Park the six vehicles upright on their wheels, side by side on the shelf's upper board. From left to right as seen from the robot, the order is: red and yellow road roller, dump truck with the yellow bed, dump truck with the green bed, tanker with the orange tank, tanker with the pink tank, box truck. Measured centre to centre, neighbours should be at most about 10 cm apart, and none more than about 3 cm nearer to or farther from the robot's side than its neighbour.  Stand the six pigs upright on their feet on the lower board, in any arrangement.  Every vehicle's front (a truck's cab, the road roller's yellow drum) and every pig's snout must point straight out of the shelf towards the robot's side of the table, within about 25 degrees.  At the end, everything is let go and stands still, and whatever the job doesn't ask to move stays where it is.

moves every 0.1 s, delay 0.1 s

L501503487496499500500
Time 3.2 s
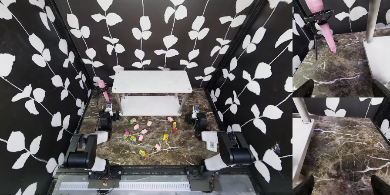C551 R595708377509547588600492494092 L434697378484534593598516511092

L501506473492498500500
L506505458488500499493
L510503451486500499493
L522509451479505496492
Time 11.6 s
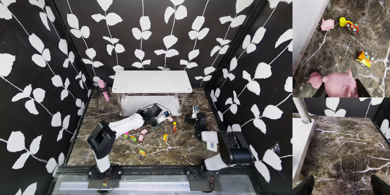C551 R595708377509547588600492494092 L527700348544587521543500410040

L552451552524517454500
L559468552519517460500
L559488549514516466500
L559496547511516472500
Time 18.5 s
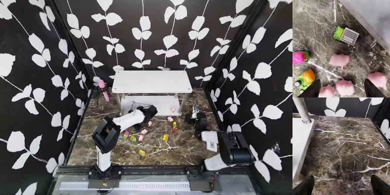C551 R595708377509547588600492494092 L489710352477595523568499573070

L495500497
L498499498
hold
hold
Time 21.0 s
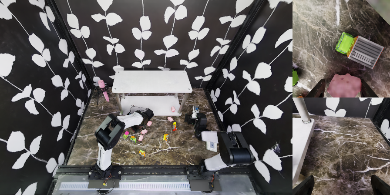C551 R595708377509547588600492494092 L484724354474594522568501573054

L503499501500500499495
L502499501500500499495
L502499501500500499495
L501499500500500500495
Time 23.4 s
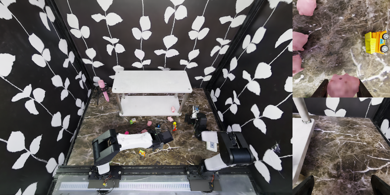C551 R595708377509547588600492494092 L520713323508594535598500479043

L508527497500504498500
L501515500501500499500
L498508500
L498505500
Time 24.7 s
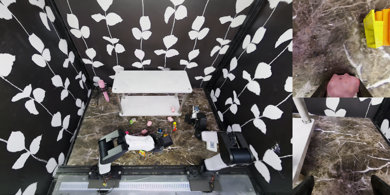C551 R595708377509547588600492494092 L522724320510595531595500470043

hold
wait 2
R499502486496500500500 L499498501501499501538
R498503472492500500500 L499498501501499501538
R489500458488493500493 L500497500500499501521
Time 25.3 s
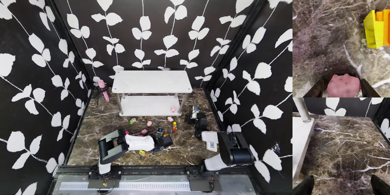C551 R595708375509548587600492495092 L522724321509594532595500470070

R481496451485487500493 L499497500
R465497451481473500493 L493483493499499503500
R453503451477462501500 L487469486499498504500
R448513455474455499495 L484454486497505504500
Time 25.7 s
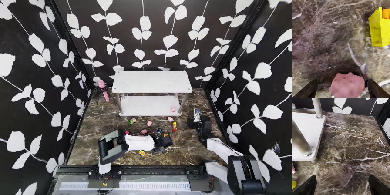C551 R592702365501552586600492503084 L521724320507595531596502471080

R447514460474453497500 L483446489495514504500
R451513462475453494495 L474440497494520505500
R454512462477453491500 L466437501494525505500
R457511462479453488494 L452444507495523504500
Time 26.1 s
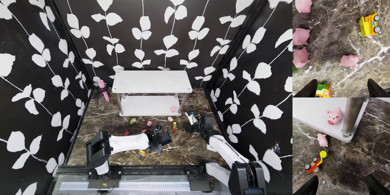C551 R578704356472570566590495544079 L517708318509595530593503464080

R459510461480453486500 L444452510497522503500
R465509462482454483495 L439465514499518501500
R470508463483455480500 L438476516501516499500
R472506462486455478495 L439486516503513498500
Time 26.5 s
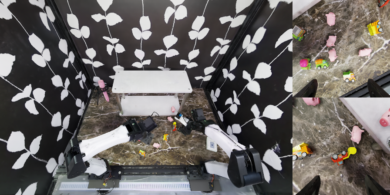C551 R565706349460584536560495580072 L501688324515594530587502452080

R474505463488455477500 L443490517504511496500
R477503463490455476500 L448492516506509495500
R479502465492456475500 L450494516507508494500
R480501466495456475500 L454496514508507494500
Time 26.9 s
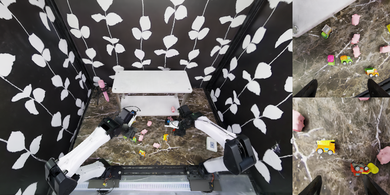C551 R552707340470595508511495599068 L474682332518591537588502453080

R481500467497456475500 L457496515510507493500
R483499469500456475500 L460496516511507493500
R484498472502456475500 L461496517512506494500
R484498474505456475500 L461496517513506494500
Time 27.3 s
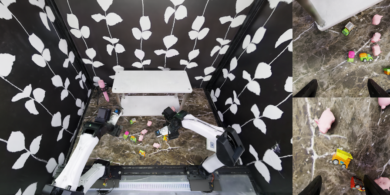C551 R540707332488599500464495593068 L454682336517588545592502460080

R484498476508456476500 L460497518514505494500
R482498478512456478500 L459497518515504495500
R479498481514456480500 L459496518515503495500
R479499484515459483500 L464497517513502496500
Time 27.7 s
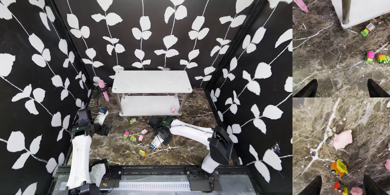C551 R529707324504599511426496567068 L435683338515583554595503469080

R479500486515462486500 L467497515512501497500
R484503489513469489500 L479498510509500497500
R487505491511475492500 L486499506506499497500
R499508494505486493500 L496500505504501497500
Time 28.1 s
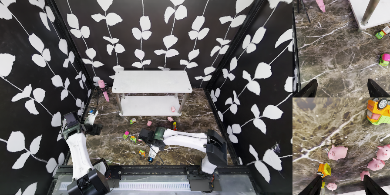C551 R521707319506597525407496537068 L423683339512580559597503477080

R510511494499496493500 L501499506504503497500
R514510496498500493500 L504499507504504497500
R513507497498500493500 L504499507504504497500
R512506497498500494500 L504499507504504497500
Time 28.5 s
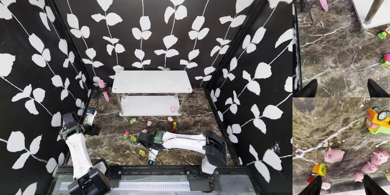C551 R518708317504595530404495528068 L421683339510580559598503479080

R511505497498500494500 L504499507504504497500
R511505496498500494500 L503499507504504498500
R511505496498499494500 L502498505503503499500
R511505497498500494500 L501498503
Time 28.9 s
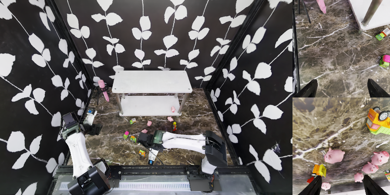C551 R519709317504595530404496528068 L422684340514578561597501477080

R510503497498500495500 L501499502
R507502498499500496500
R504500498
R502500499
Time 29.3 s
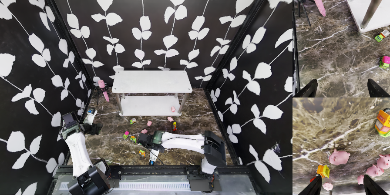C551 R521710316509596528404500528068 L422683341514577562597501476080

hold
hold
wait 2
R496512507501505504500
R493526513502510507500
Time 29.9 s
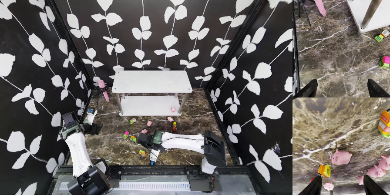C551 R521710316510596528404502528068 L422683341514577562597501476080

R494534514502508505500
R494535514502505504500
R493524511502501504500
R494516509502500504500
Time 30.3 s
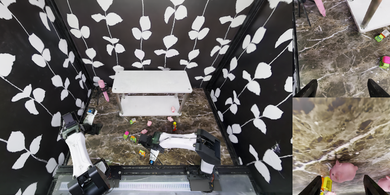C551 R523721318512596527406502534068 L422683341514577562597501476080

R496508507501500503500
R498504504
R498502503500500501495
R498501502500500501495
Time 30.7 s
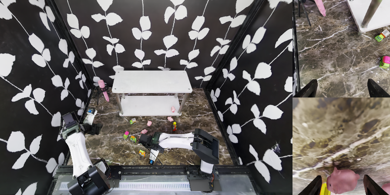C551 R523724319511596527406501534067 L422683341514577562597502476080

R497500502500500501495
R497499503500500502495
R497499503500500502495
R497499503501500502495
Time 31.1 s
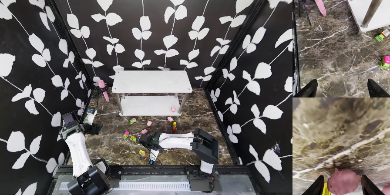C551 R523724319512596527406502534060 L422683341514577562597502476080

R497499502500500502495
R497499501500500501495
R498499501500500501495
R498499500500500501495
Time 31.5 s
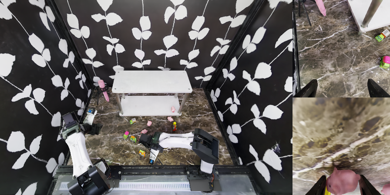C551 R523724320511596527406501535053 L422683341514577562597502476080

R498499500500500501495
R498499500500500501495
R499499500500500501495
R499499500500500500495
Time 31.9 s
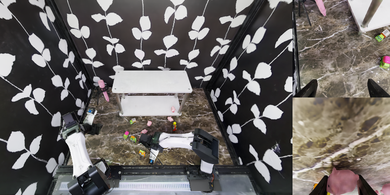C551 R523724320511596528406501535046 L422683341514577562597502476080

R499499500500500500495
R499499500500500500495
R499499500500500500495
R499499500500500500495
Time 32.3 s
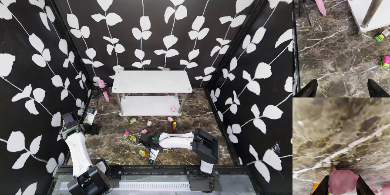C551 R523724320511596528406500535043 L422683341514577562597502476080

R499499500500500500495
R503488493493505499508
R506477486486509498500
R493469483474519504500
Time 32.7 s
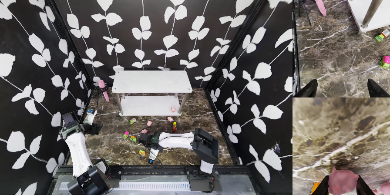C551 R522722320511596525407501536043 L422683341514577562597502476080

R482467481465527509500
R469469486461531515500
R463473488460533519500
R457472496463531525500
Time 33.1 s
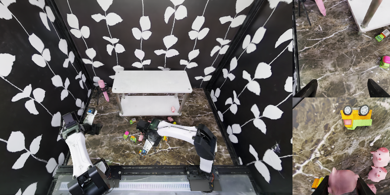C551 R513710321498600498418499557043 L422683340514577562597501476080

R449467505466531532500
R451463514469531536500
R452462520471531538500
R455461529475529539500
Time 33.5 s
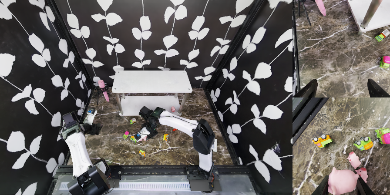C551 R501701327465591476441499581043 L422683340514577562597501476080

R457458536479528541500
R460461543484527539500
R461462550488527538500
R458463560495526536500
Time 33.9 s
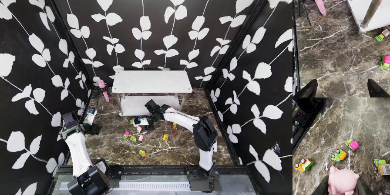C551 R491697339432569477470502595043 L422683340514577562597501476080

R457465568499526533500
R455479574501525528500
R456497576500524522500
R456509575500521516500
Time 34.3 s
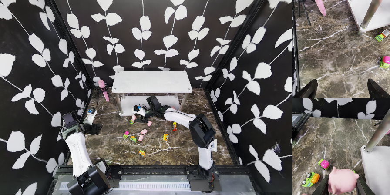C551 R480693358413549496496501600043 L422683340514577562597501476080

R458510573502519513500
R465508561503515511500
R471509550504511509500
R481511531504505507500
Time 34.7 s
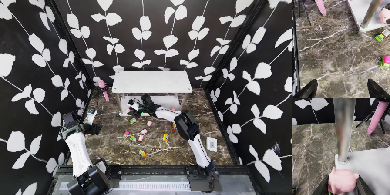C551 R468702377410542510512502599042 L422683340514577562597501476080

R487512519504501506500
R494509509503500504500
R496504505502500503500
R496497504503500503500
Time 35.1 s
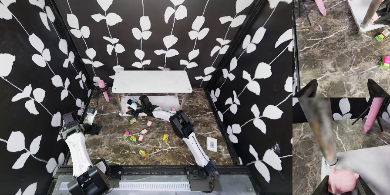C551 R465708382409541512514502599042 L422683340514577562597501476080

R497496504503500503500
R496496504503500503500
R496496504502500503500
R497496504503500503500
R497497504502500503500
R497498503502500503500
R498498503502500503500
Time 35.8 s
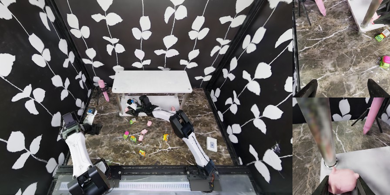C551 R464708382409540512514502599042 L422683340514577562597501476080

R498497502
R499497501
hold
hold
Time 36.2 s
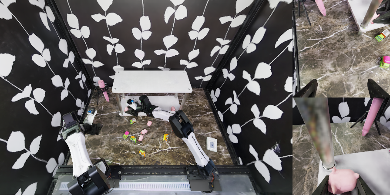C551 R464707383408538513514499599042 L422683340514577562597501476080

hold
R501501499
R501501499
R501502499
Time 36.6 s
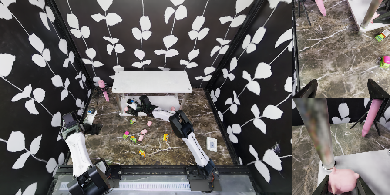C551 R464707383408537513514500599042 L422683340514577562597501476080

R501502499
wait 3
R501499499499500499538
R501497499499500499538
R501496499499500499521
R501496499
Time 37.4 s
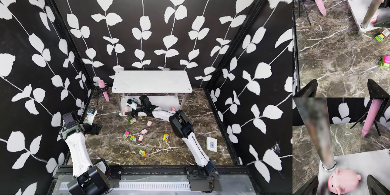C551 R464707383408537513514500599079 L422683340514577562597501476080

R512487496499498499500
R523479492499497498500
R535475484498494495500
R539466477500491493500
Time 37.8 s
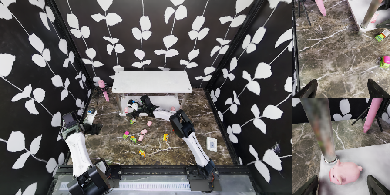C551 R468709382409540510513503599079 L422683340514577562597501476080

R541470461501485488500
R543479445501480484500
R540496430502478478493
R538509422503478474493
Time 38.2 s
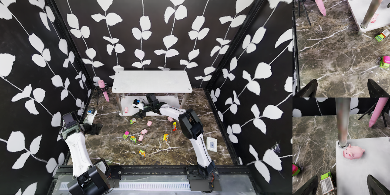C551 R479702376412548503505503600079 L422683340514577562597501476080

R539515422505476470486
R540516422506473467489
R548514436507469463484
R559513449507467460490
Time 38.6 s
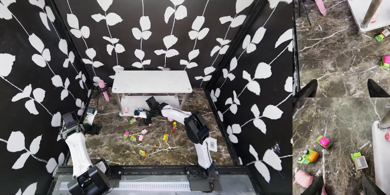C551 R490707354431571485480502598061 L422683340514577562597501476080

R557504473510469463487
R553502486511471466492
R542509490510477472495
R532512491509481477500
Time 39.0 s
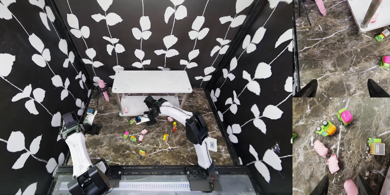C551 R500706350455588482459498591046 L422683340514577562597501476080

R517511489504489486500
R502507490500495495500
R499503491498498498500
R500502492498498498500
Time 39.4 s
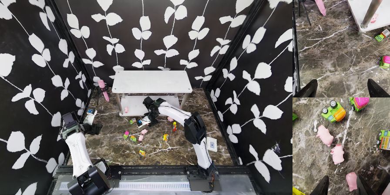C551 R505709350469594484449498586046 L422683340514577562597501476080

R501502490498498497500
R502502490497498497500
R502501490498498497500
R502501490497498497500
R502501490498498497500
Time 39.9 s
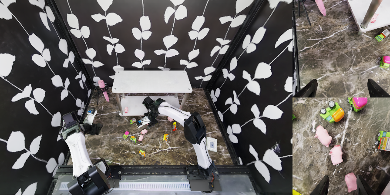C551 R505709350469594484449497586046 L422683340514577562597501476080

R503501493498499498500
R503500496
R503499498
R502499499
